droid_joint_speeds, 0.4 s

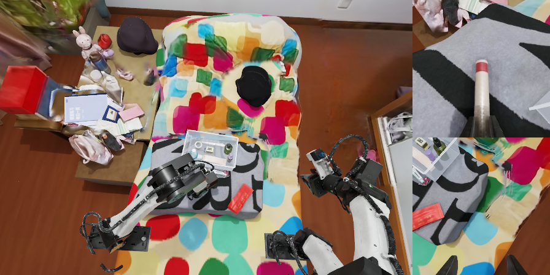R joints -30 65 38 -43 -30 -54, 239 -350 265, 49 29 -82, 50 -86 -1, 45. L joints -53 149 65 -19 -52 -105, 283 155 19, 54 58 -61, 73 -69 -1, 14. Camera 26 17 1016, 41 1 -91, 5 -100 1

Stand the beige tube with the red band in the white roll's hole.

[0.00, 0.00, 0.00, 0.00, 0.00, 0.00, 0.51, 0.11, -0.67, -0.09, -0.48, 0.41, 0.05, 1.00]
